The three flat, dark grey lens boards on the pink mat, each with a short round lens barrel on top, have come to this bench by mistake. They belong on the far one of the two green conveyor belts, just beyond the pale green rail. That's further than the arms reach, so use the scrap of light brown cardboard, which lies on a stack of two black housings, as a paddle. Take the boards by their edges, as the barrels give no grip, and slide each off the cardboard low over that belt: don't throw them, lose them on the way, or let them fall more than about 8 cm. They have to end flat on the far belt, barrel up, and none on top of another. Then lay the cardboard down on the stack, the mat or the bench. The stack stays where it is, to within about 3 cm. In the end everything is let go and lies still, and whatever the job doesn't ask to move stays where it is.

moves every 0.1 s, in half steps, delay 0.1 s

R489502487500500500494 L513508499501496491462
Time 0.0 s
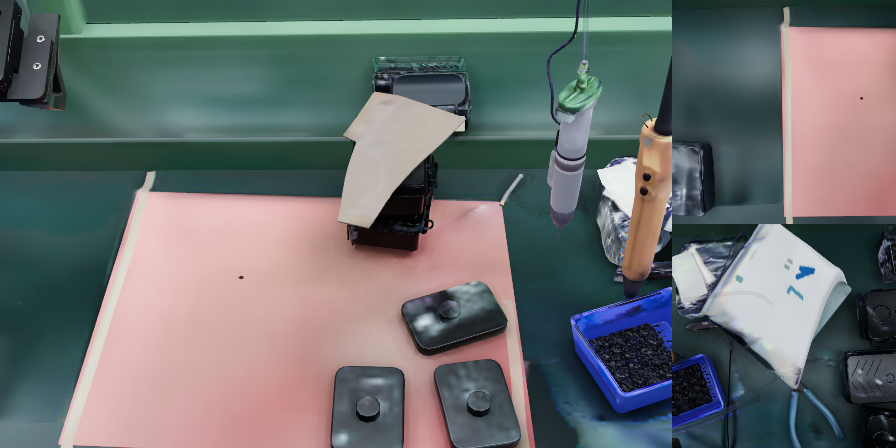C545 R614601378501586551600503493094 L432600388506588546600498492094

R479506475500500500494 L526516499503492482462
R460508453 L547526500507486470481
R444502437501500496500 L567522500514484461500
R435496430502498494500 L579514501520482453500
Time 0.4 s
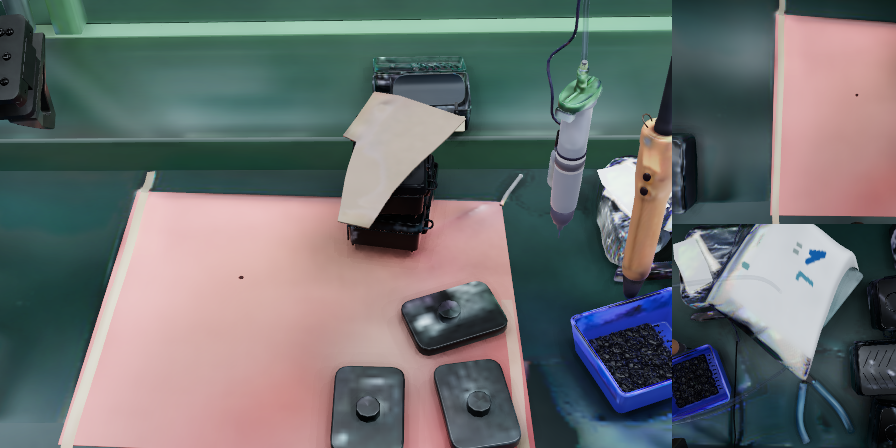C545 R610604374499587549600505493089 L434607388509590543600491497056

R436498428 L578510505522480449500
R453502446 L561498512519484460500
R451510445 L561498515518484459500
R446516438 L565502516519484457500
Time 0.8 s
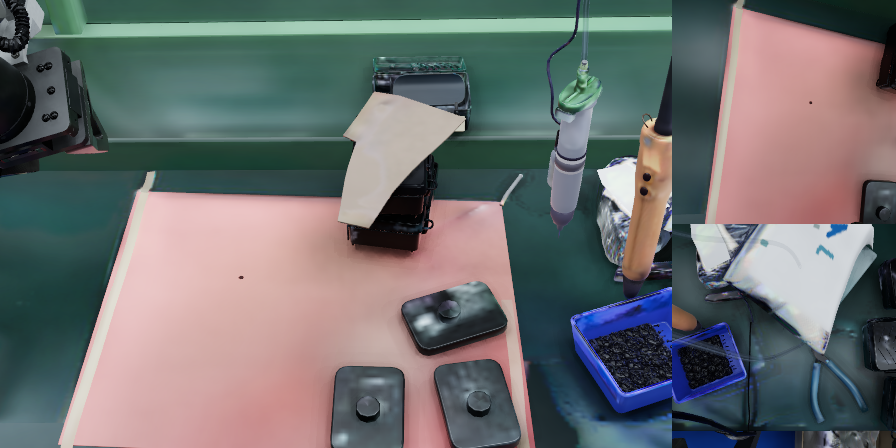C545 R602603365503586551600501493089 L443612386521585549596473505056

R450516443493498502500 L557502510517486463500
R442512438494498501500 L561498508519486460500
R437514437494498501500 L562494513522482457500
R442520443492498504500 L555496510518486461500
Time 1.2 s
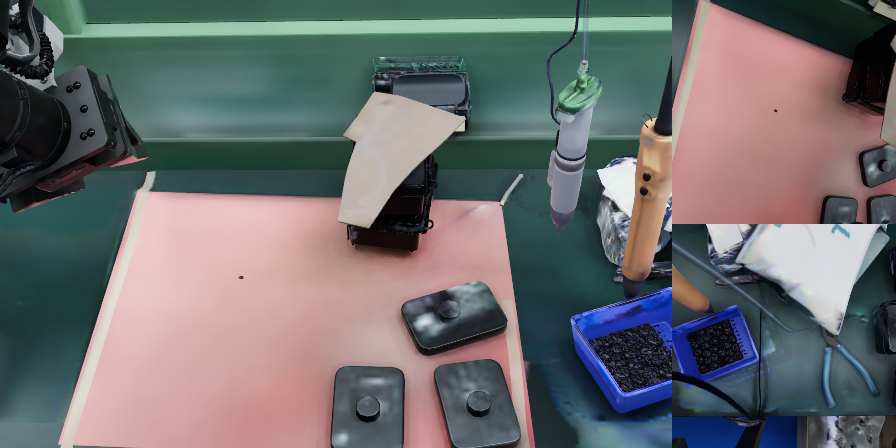C545 R596605357504586552600500493089 L450617386530579554590458512056

R433520446492496504500 L558494512518486459500
R425524450489494505500 L563494516520484455500
R435526457491496506500 L556492511518488461500
R431526459491500506500 L556490511518484459500
